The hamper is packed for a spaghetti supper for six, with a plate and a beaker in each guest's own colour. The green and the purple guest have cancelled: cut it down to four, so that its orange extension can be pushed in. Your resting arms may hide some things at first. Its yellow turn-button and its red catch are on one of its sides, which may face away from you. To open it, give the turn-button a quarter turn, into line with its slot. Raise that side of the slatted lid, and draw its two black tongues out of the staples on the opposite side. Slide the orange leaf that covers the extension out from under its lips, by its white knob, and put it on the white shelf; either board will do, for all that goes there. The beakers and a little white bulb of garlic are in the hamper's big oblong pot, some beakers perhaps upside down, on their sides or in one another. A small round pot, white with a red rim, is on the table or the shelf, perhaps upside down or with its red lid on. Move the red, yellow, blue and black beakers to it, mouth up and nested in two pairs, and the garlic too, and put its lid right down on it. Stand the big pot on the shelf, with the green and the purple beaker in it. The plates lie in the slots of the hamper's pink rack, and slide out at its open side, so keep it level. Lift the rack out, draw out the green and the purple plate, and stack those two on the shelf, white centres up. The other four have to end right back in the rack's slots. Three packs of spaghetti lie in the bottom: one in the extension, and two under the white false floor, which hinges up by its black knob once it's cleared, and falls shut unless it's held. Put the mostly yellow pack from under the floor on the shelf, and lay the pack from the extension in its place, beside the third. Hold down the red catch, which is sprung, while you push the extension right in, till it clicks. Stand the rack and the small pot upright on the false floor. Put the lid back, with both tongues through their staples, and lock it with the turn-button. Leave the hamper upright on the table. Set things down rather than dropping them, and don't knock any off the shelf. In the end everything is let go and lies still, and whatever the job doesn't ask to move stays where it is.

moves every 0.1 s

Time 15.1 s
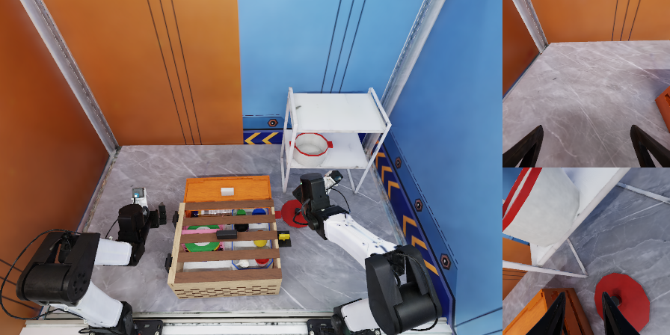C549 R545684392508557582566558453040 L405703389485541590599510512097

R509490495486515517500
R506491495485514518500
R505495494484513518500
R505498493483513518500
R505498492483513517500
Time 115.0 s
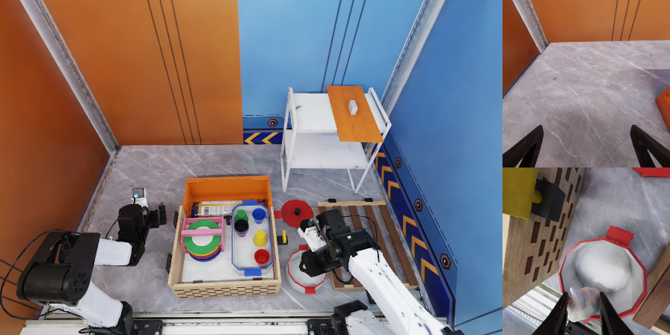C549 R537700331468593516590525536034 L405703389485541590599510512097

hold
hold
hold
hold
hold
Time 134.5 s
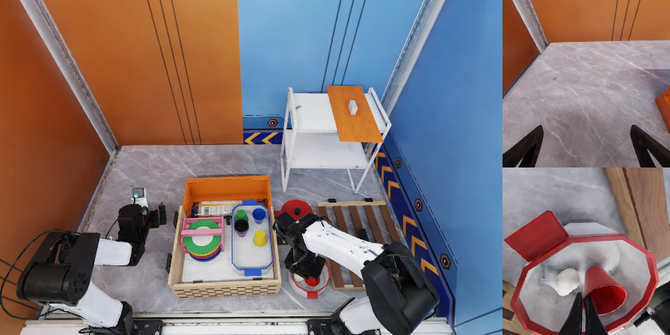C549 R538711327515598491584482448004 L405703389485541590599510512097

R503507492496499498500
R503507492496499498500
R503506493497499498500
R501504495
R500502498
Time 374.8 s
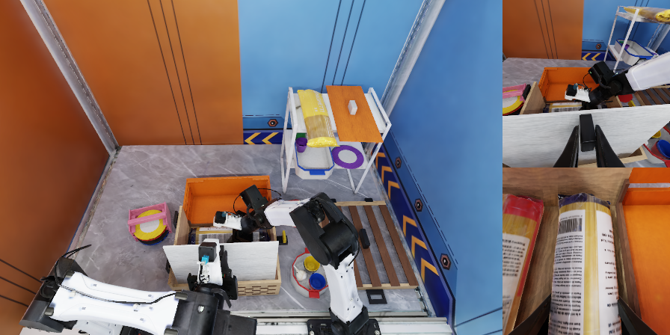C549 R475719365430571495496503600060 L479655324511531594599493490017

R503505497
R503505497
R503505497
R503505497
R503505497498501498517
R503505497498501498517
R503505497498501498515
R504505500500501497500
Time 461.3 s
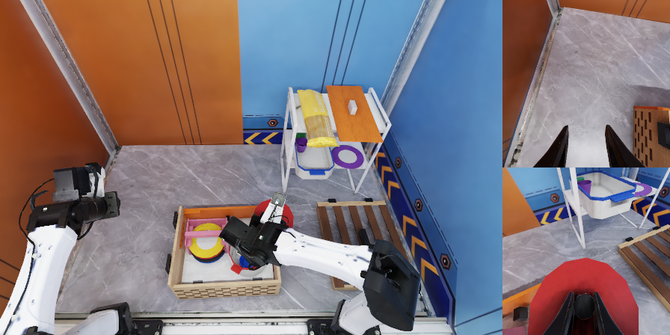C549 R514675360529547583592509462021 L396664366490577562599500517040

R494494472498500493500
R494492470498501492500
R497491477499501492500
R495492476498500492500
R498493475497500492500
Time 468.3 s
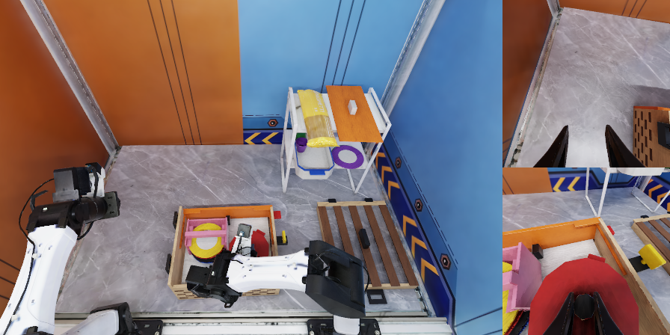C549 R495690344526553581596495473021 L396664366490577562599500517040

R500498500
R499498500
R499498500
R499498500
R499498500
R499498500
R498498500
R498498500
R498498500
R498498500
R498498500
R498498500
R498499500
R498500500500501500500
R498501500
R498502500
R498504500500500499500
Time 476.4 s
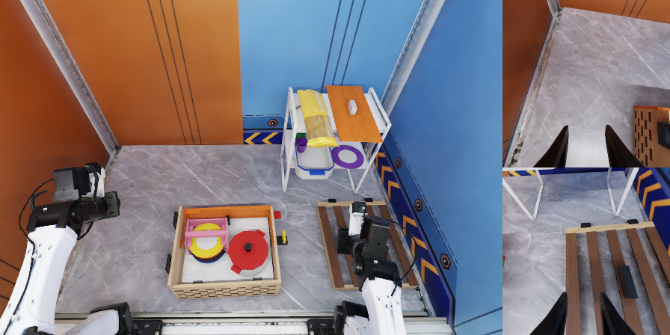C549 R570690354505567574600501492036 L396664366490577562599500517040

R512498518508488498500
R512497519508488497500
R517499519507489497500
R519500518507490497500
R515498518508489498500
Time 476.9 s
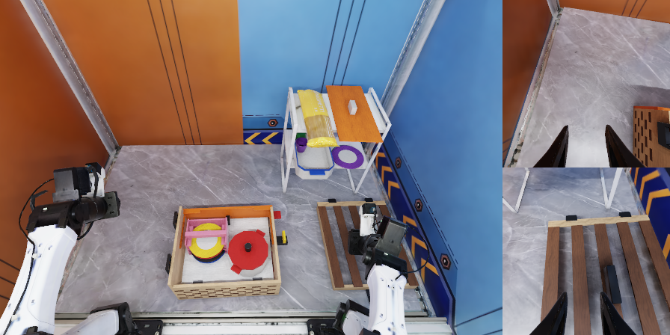C549 R581696355504571570600501493036 L396664366490577562599500517040

R513495517508489498500
R511492517508490497500
R511491518508490497500
R507486519510491497500
R508485519510492497500
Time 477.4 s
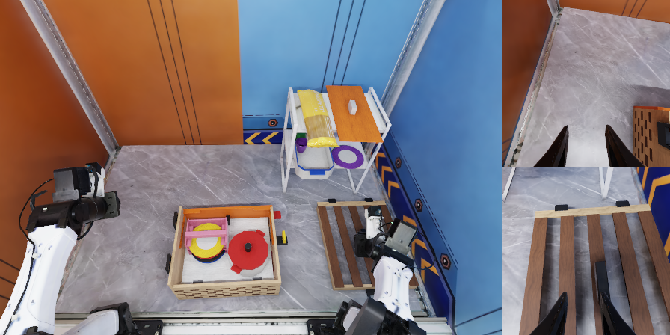C549 R585701354502574568600502495036 L396664366490577562599500517040

R507485519510492497500
R508486518509493497500
R508486518509493497500
R508485518509493497500
R507485518509493497500
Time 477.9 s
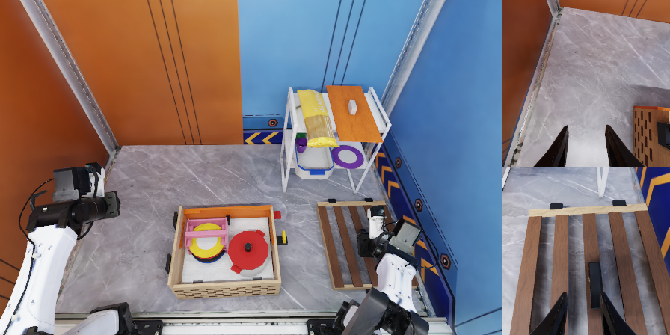C549 R588702354502574567600502495036 L396664366490577562599500517040

R507486518509494498500
R507486518509495498500
R506486517509495498500
R504484517510494498500
R503484517510494498500
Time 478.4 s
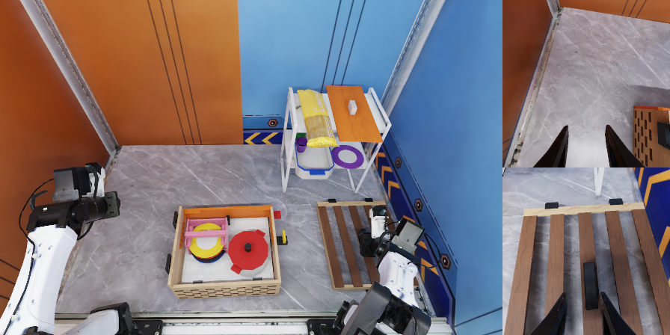C549 R590702355502574567600502495036 L396664366490577562599500517040

R502484517510494498500
R502484517510494498500
R502484517510494498500
R502486515509494498500
R500489512507496499500
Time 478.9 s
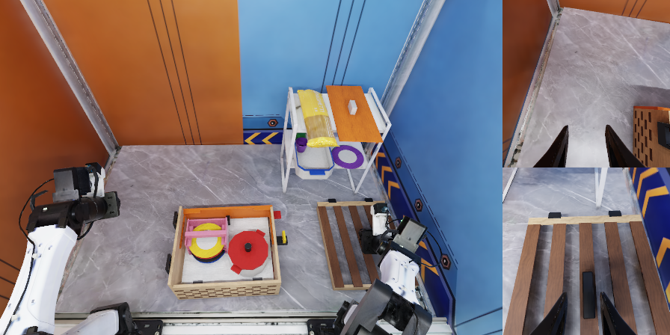C549 R591700358501570571600501498036 L396664366490577562599500517040

R499494507504497499500
R499497503
hold
hold
hold
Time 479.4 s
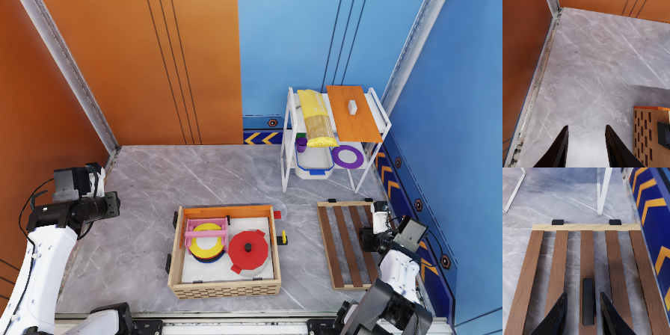C549 R591698359500568573600500500036 L396664366490577562599500517040

hold
R504505502501499499500
R508508505503498497500
R508513505503499497500
R506516502502499498500
R501519499
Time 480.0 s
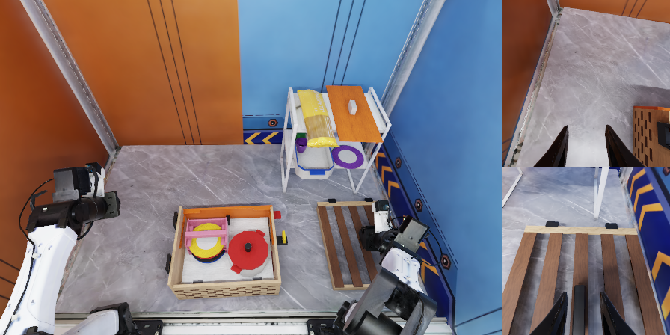C549 R594700362501566575600497502036 L396664366490577562599500517040

R498522496
R496521495
R497519495
R497517495
R497517495
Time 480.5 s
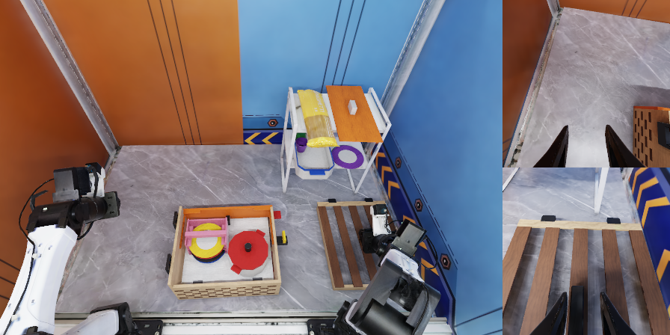C549 R594705362500566576600497502036 L396664366490577562599500517040

R495517493498501502500
R493517491497501503500
R492517490496501504500
R492518489495501504500
R492517490496501504500
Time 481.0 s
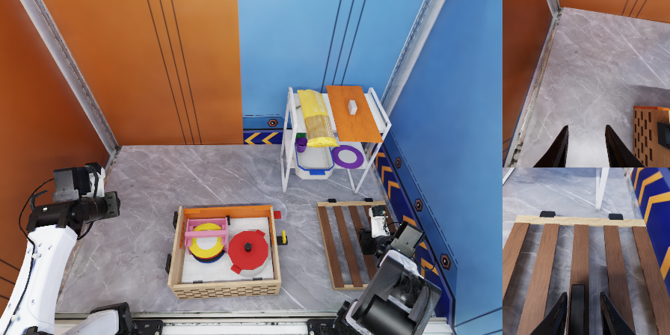C549 R594707361500566575600497502036 L396664366490577562599500517040

R493515490496501503500
R493513491497501503500
R494512492497501503500
R494512492497501503500
R494512492497501503500
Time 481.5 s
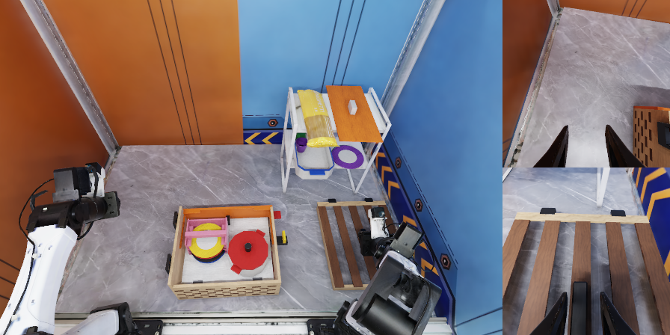C549 R593709360499567574600498502036 L396664366490577562599500517040

R495510493497501503500
R497506496
R499502498
R500502498
R500502498
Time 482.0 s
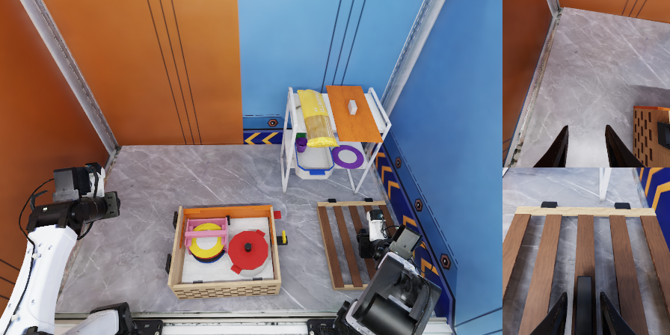C549 R592710359499568573600500502036 L396664366490577562599500517040

R500502498
R500501498
hold
hold
R500501499500500500464
R499500500500500500464
R499500500500499500485
R500500500500500500485
R500500500500500500485
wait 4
R497492497498499501490
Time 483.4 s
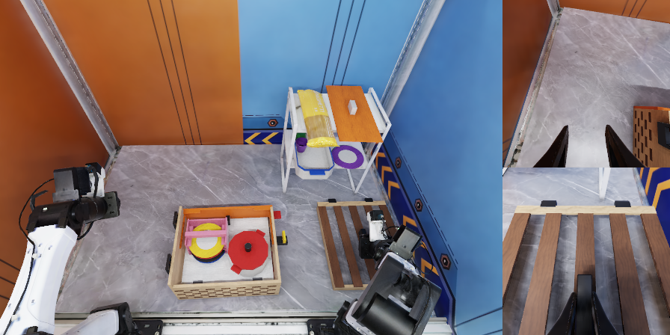C549 R592711359498568573600501502016 L396664366490577562599500517040

R494483495497499503490
R493470495497499503490
R495459499499498502490
R490452496502494501490
R483447492504490499490
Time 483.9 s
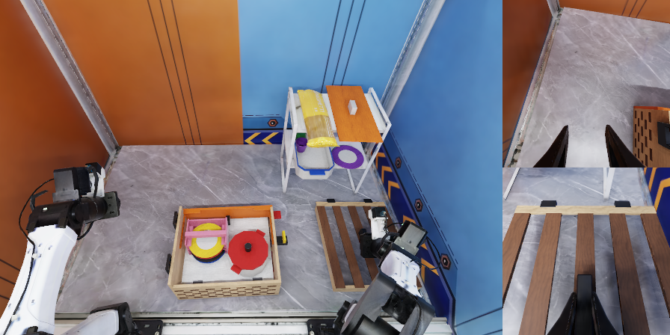C549 R589703355495572569600505502016 L396664366490577562599500517040

R475445484505487499490
R469446478505485499490
R466447475505484500490
R465447473504484500490
R463447473504483500490
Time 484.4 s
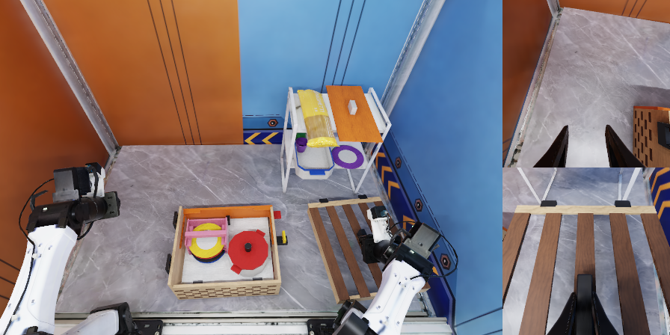C549 R581685347489569571599502514016 L396664366490577562599500517040

R462447472504483500490
R454455464500482503490
R448464456495482505490
R445472452491482506490
R443479449487482506490
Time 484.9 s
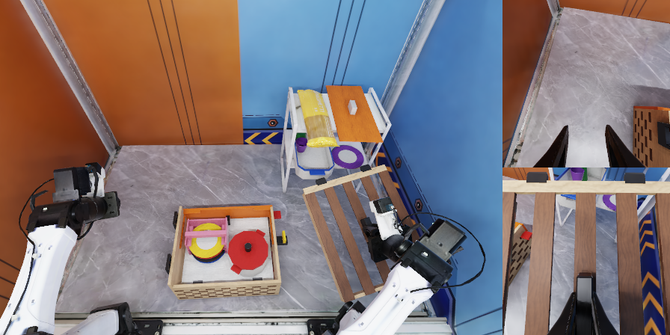C549 R574661342483559579595489528016 L396664366490577562599500517040

R444491452485482506490
R446500457483482505490
R452509464483482504490
R458513469482483502490
R463515473483485500490
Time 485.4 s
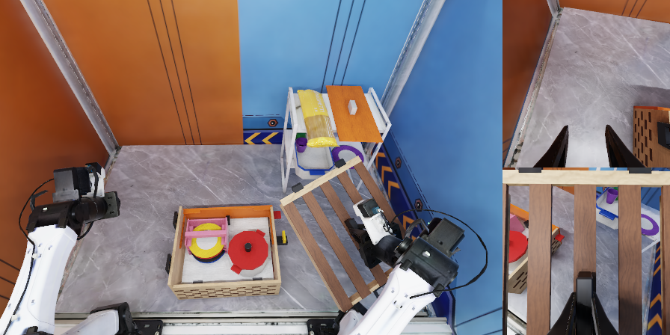C549 R562654337468558575587486548016 L396664366490577562599500517040

R468517475481487498490
R471517478482489497490
R474516482482492496490
R474515487484493495490
R473513493487494495490
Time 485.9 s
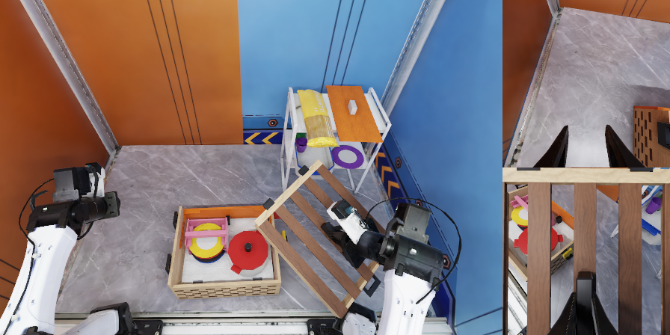C549 R546656335450564559570489571016 L396664366490577562599500517040

R471511499491494495490
R469507507495494497490
R475502513499496498490
R474498518502495499490
R468495523506492500490
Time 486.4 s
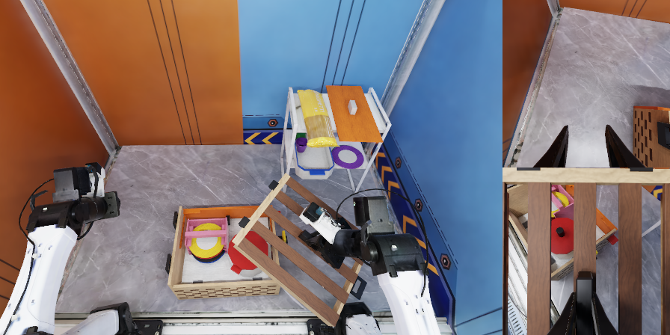C549 R533662334444572541557497582016 L396664366490577562599500517040

R465492523508490500490
R461491522509488502490
R459488522510487503490
R460487520510486504490
R458487521509486504490
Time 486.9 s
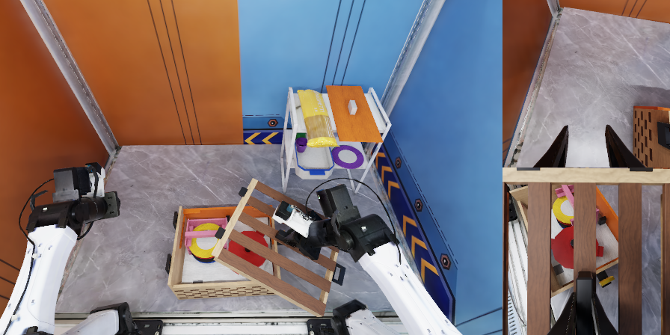C549 R519666337439575527539499592016 L396664366490577562599500517040

R455486522509485504490
R461481520511488505490
R460477520512487506490
R458475520513485506490
R457478518510484505490
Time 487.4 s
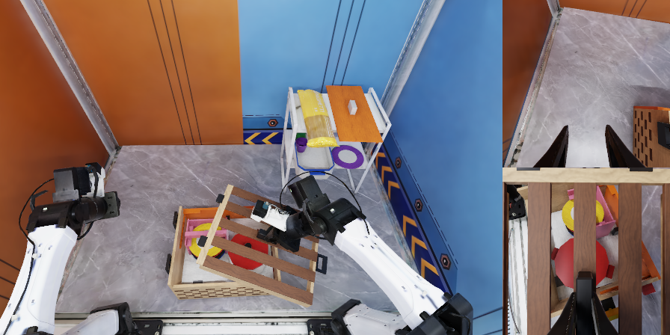C549 R506671341438577514525502597016 L396664366490577562599500517040

R458482515508483505490
R462482513508485506490
R463480511508486507490
R465478511508487508490
R466477511508488508490
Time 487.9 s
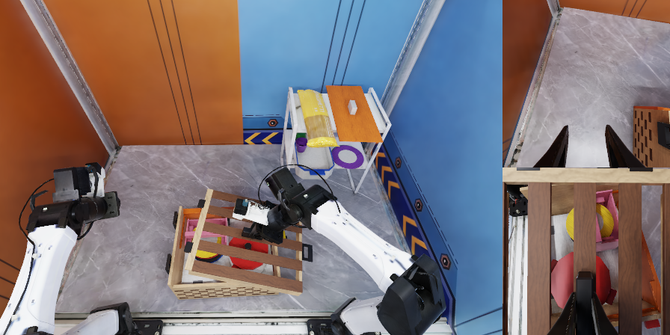C549 R497673345439579505513503599016 L396664366490577562599500517040

R469478510507489508490
R471480509506489508490
R476479506506491508490
R478480505506492507490
R479480504506492507490
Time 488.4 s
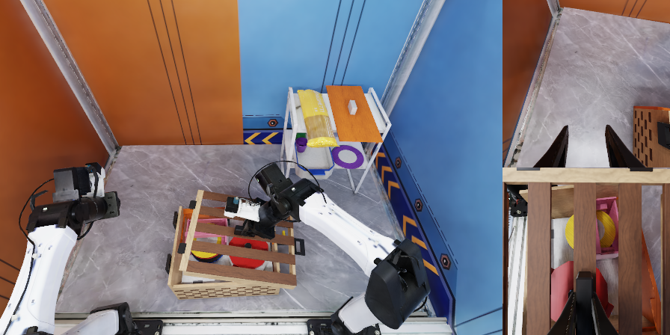C549 R491675347439579501506504600016 L396664366490577562599500517040

R480480504506492507490
R481482504505493506490
R481483503504493506490
R481483502504493506490
R481484502504493506490
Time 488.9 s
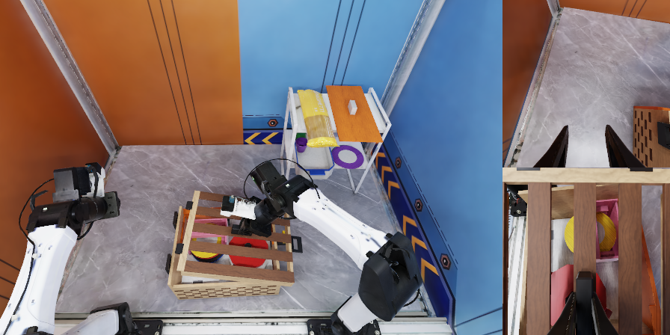C549 R489675348440580498504505600016 L396664366490577562599500517040

R481485502504492506490
R481485502505492507490
R482484502505493508490
R482484501506493508490
R482483502506493508490
R482483502506493508490
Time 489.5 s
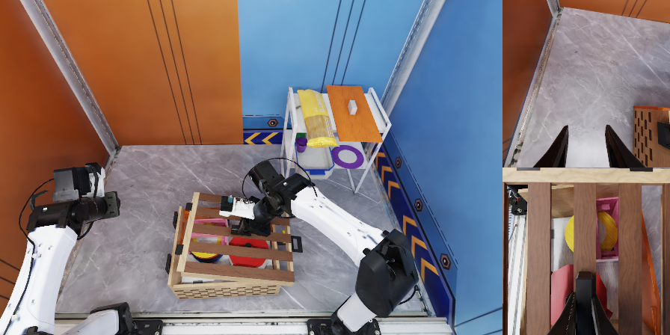C549 R489676348442581497503506600016 L396664366490577562599500517040

R482483502506493508490
R484484502506494508490
R484483503506495509490
R485483504506496509490
R485483504505496509490
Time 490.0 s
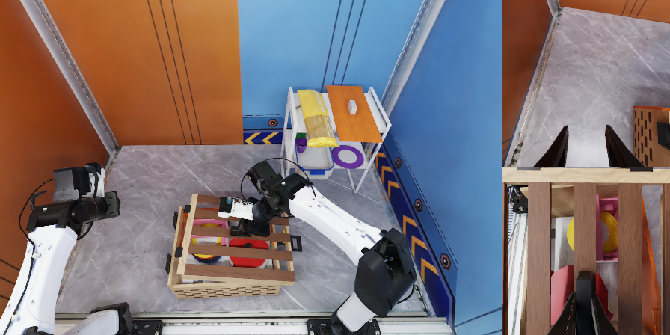C549 R488676348442581495501506600016 L396664366490577562599500517040

R485483504505496509490
R485484504505496509490
R485483504506496509490
R485484504505496509490
R485483504505496509490
R485483504506496509490
R500500500500500500490
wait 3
R503494497499499500490 L507501498502507499500
R507489494498499500490 L514501496503514498500
R509485496499500497490 L519503491504521498500
R511484500501501495490 L521503488506525498500
R510487501501502491490 L523504485506527498500
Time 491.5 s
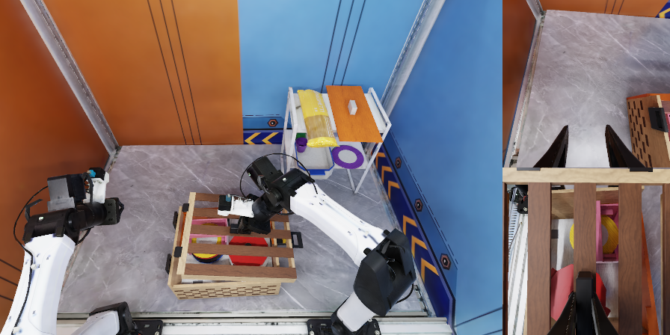C549 R488671348442582495498504600016 L399665362502576565600497500040

R510494500501502488490 L524505484506528498500
R510500499500502485490 L525506482505528497500
R516508497499503481490 L527510478504528496500
R525516498497506476490 L527511477503528496500
R530519497496507473490 L528510477504528496500
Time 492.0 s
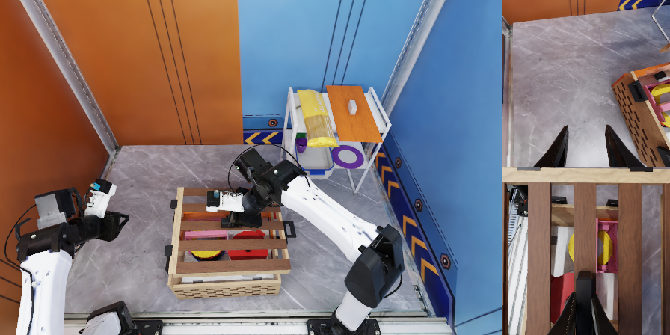C549 R482666349445584497492498600016 L405667355523571567596496472040

R532518497497507472490 L527507478505528496500
R533516497497507472490 L527507478505528496500
R528513499498506476490 L527506477505528495500
R523511501498506480490 L528507476505528495500
R525512500498506482490 L527507476505527494500
